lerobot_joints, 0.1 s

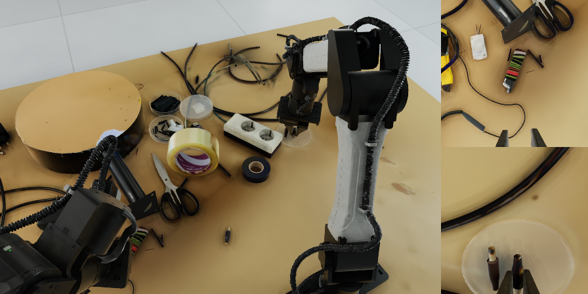R joints -25 120 82 -46 2 18, 369 -485 19, 8 -8 -99, -68 -73 0, 9. L joints -63 81 56 -36 -17 -26, 197 30 138, 47 -29 -84, -53 -85 -1, 20. Camera -115 3 691, 58 -32 -75, -48 -88 1
{"right_j1.pos": -24.6, "right_j2.pos": 119.8, "right_j3.pos": 82.4, "right_j4.pos": -46.3, "right_j5.pos": 2.2, "right_j6.pos": 18.4, "right_grip.pos": 10, "left_j1.pos": -63.1, "left_j2.pos": 80.7, "left_j3.pos": 56.0, "left_j4.pos": -36.2, "left_j5.pos": -16.7, "left_j6.pos": -26.4, "left_grip.pos": 21}

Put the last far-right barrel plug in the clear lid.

{"right_j1.pos": -24.6, "right_j2.pos": 119.8, "right_j3.pos": 82.4, "right_j4.pos": -46.3, "right_j5.pos": 2.2, "right_j6.pos": 18.4, "right_grip.pos": 7, "left_j1.pos": -50.2, "left_j2.pos": 64.3, "left_j3.pos": 52.3, "left_j4.pos": -48.4, "left_j5.pos": -8.1, "left_j6.pos": -12.8, "left_grip.pos": 22}
